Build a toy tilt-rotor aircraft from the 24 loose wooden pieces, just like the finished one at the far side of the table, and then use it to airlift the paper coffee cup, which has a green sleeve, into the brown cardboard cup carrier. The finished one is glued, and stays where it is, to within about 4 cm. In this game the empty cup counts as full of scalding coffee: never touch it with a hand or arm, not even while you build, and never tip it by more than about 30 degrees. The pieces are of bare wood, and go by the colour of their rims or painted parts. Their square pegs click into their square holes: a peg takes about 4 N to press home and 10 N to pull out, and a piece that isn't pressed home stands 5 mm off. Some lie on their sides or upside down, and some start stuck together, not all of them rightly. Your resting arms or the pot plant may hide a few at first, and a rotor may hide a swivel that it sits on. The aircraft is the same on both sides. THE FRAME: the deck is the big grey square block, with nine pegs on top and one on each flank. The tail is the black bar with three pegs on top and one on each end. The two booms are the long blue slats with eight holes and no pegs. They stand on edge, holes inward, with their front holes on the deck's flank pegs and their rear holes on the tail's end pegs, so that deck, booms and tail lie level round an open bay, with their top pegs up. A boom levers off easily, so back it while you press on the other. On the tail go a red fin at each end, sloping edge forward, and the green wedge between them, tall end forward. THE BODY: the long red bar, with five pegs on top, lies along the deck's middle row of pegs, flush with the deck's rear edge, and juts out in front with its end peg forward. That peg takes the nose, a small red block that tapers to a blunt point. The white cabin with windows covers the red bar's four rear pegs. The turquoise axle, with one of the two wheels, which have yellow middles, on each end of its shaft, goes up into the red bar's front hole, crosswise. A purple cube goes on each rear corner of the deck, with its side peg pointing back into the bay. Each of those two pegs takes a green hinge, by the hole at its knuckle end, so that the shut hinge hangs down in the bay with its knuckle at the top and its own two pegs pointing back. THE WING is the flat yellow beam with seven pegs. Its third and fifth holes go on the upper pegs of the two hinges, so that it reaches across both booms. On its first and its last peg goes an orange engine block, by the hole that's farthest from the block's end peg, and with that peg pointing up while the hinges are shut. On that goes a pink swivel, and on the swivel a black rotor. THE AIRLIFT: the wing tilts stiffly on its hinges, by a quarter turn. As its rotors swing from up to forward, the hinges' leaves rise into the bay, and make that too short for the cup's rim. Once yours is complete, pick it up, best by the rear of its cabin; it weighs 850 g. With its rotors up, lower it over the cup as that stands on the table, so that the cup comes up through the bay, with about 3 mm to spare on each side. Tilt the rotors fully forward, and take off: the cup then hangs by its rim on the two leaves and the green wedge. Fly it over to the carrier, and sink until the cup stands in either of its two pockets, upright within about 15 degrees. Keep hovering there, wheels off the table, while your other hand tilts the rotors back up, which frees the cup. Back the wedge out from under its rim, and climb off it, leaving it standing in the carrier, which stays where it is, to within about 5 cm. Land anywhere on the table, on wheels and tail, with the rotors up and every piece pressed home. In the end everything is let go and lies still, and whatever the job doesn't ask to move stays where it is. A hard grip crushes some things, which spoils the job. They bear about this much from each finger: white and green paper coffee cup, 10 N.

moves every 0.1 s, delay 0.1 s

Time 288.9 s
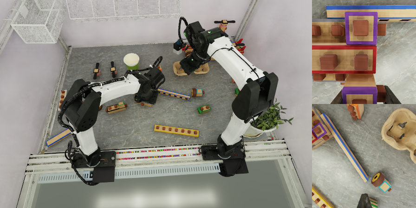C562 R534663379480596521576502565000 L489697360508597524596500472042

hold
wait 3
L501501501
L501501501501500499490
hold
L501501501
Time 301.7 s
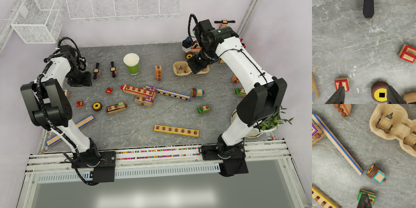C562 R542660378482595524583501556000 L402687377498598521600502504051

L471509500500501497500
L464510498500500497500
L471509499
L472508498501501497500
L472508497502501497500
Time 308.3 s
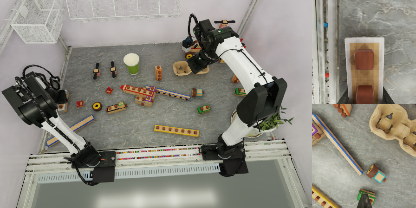C562 R542660378482595524583501556000 L368710367498596527599499512032

L503494492
L507487485500499500490
L520474482499497498490
L531460484497495497490
L539450504496489496490
L546447522495485494490
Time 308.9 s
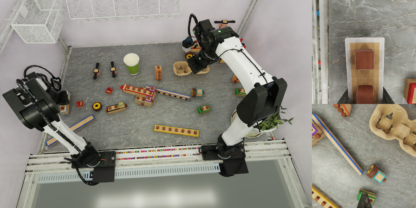C562 R542660378482595524583501556000 L376703363499597525599497516032

L544457527493482494490
L539466522493479494490
L536480511490478494490
L523490501490483495490
L523491502491483497490
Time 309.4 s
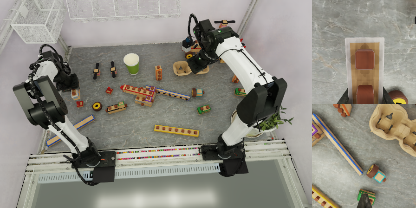C562 R542660378482595524583501556000 L393692376501598519595492531031

L528488505492483498490
L534486510493482499490
L540487511493482499490
L540489508493481500490
L538490505493480501490
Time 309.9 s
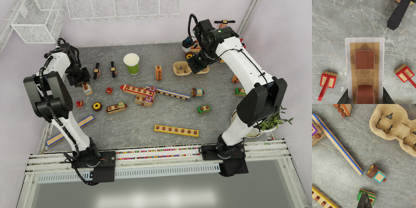C562 R542660378482595524583501556000 L409690382501599512587494549031

L537491503493480502490
L538491501494480503490
L537491500494480503490
L523492498495484503490
L523492496495484504490
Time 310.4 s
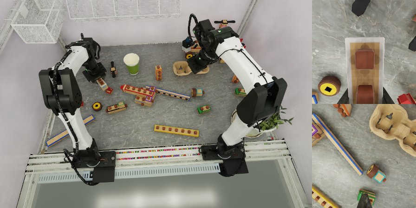C562 R542660378482595524583501556000 L425689386498600507579497562031

L526492494495483504490
L533492495495482505490
L526492494496487504490
L526492491497486505490
L526492488497485506490
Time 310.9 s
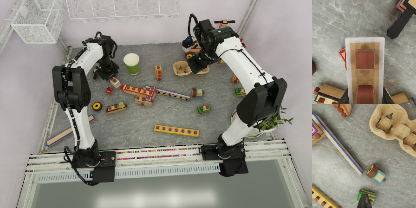C562 R542660378482595524583501556000 L440689386494600504568501574031

L531491490497483507490
L524492491497487506490
L525492487497486506490
L523492483498484507490
L528490483499483508490
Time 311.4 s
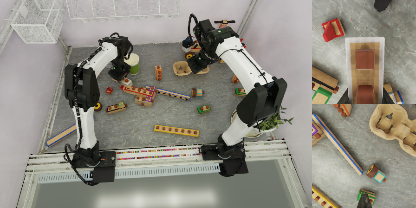C562 R542659378482595524583501556000 L453689385490599503557503582031

L522491485498487507490
L523491482499487508490
L521490480499485508490
L523488478500484509490
L517489481500487508490
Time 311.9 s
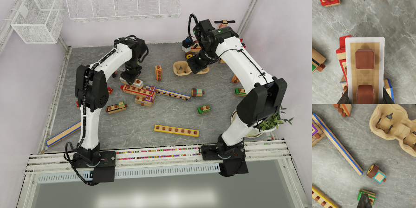C562 R542659378482595524583501556000 L470688381485599504545503589031

L514490479500488508490
L507491480500488508490
L506492482500489508490
L503492485500491508490
L502492485499493507490
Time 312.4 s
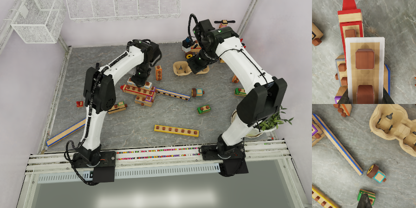C562 R542659378482595524583501556000 L478687377481598505535502594031

L498492487499494507490
L493495490498495506490
L491498492498496506490
L490501493498498506490
L491503492498499506490
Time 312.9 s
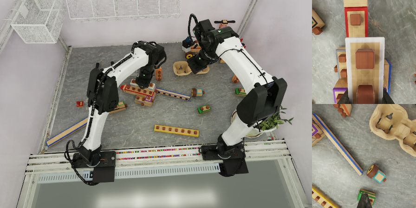C562 R542659378482595524583501556000 L480687376480598506530501595031

L491506492497499506490
L492503493498499505490
L492500494498500505490
L491499494498500505490
L491498494498500505490
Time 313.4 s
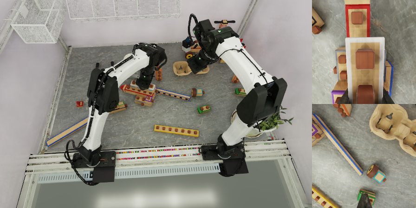C562 R542659378482595524583501556000 L480689375479598506530501595031

L491498493497500505490
L490497493497500505490
L491497493497500505490
L492498494497500504490
L495498496498500503490
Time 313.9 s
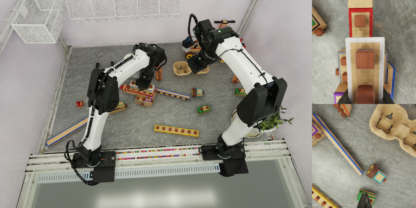C562 R542659378482595524583501556000 L478689374476597504530504595031

L498499498
hold
L501498501
L502498502
L502498502
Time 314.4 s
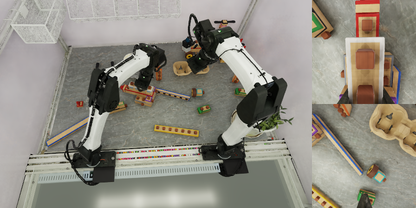C562 R542659378482595524583501556000 L478689373474597503530505595031

L501499501
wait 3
L500502499501500500490
L501503498502501500490
L501504498
hold
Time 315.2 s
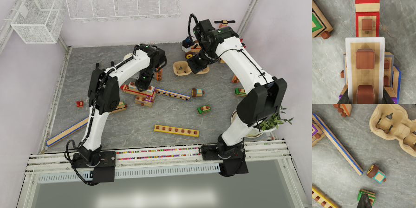C562 R542659378482595524583501556000 L478690372473596502530506595031

L502497503503500498490
L502497503503499497490
L502498502503499497490
L502498502502500497490
L502499502502500497490
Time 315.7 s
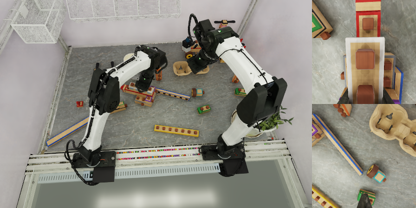C562 R542659378482595524583501556000 L478691372473596504530505595031

L502499502502500497490
L502500502502500497490
L502500502502500497490
L502501502502500497490
L502501502
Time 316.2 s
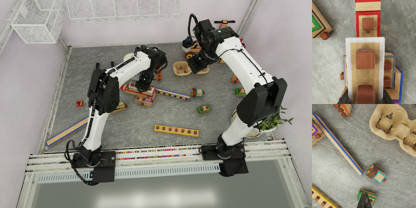C562 R542659378482595524583501556000 L478691372473596504531504595031

L502502502
L502502502
L502503502
L502504502
L502504502
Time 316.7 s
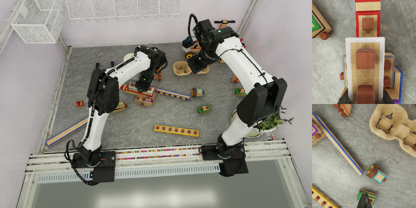C562 R542659378482595524583501556000 L478691372473596505531504595031

L502505502
L502505502
L502505502
L502505502
L502505502
L502505502
L502505502
L502505502
L502505502
L500500501500499499490
L498494501500499500490
L500491502500499499490
L501488504500499498490
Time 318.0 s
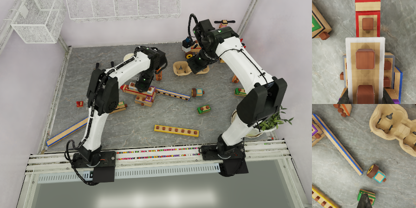C562 R542659378482595524583501556000 L478690373473596505530504595031

L501489503
L500493501
L499499499
L499502500
L499503500
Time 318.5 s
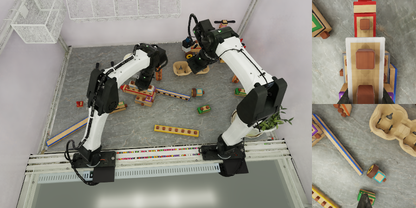C562 R542659378482595524583501556000 L478687373474596506530502595031

L499505500
L499505500
L499505500
L500505500
L500504500
L500504501
L500504500
L501504500
L501503500
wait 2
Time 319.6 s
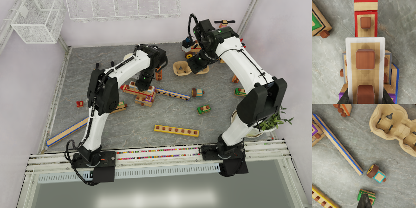C562 R542659378482595524583501556000 L479689373475597505530503595031

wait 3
L499501501
L498502501
L498503501
L498503501
L499502501
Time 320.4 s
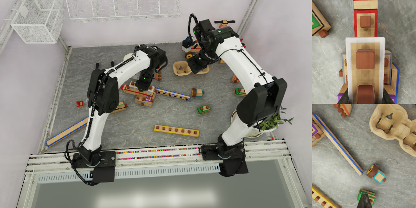C562 R542659378482595524583501556000 L479689373475597505530503595031

L499502501
L499502500
L499503500
L499502500
L499502500
